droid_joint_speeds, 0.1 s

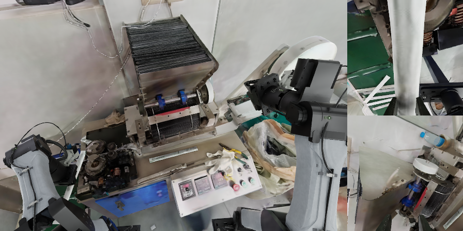R joints -12 77 117 -68 -23 59, 315 -258 486, 88 20 -43, -32 -41 -85, 34. L joints 39 80 76 -85 0 42, 175 396 190, 1 1 -100, -6 -100 -1, 22. Camera -73 -6 832, 65 -2 -76, -6 -100 -3

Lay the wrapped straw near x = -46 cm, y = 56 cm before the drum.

[0.00, 0.00, 0.00, 0.00, 0.00, 0.00, 0.63, -0.37, -0.13, -0.10, 0.00, -0.02, -0.17, 0.87]
